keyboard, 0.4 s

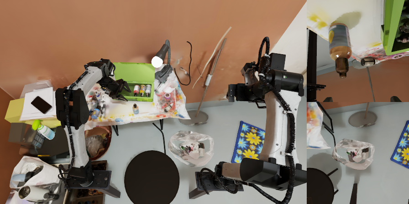R 351 543 405, 2 88 47, 100 1 -5, 94. L -157 725 552, 62 78 -4, 26 -16 95, 56. Camera 855, -1 82 57, 100 2 0

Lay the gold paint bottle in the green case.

L> a1 f7 s2 k2 q2 l1
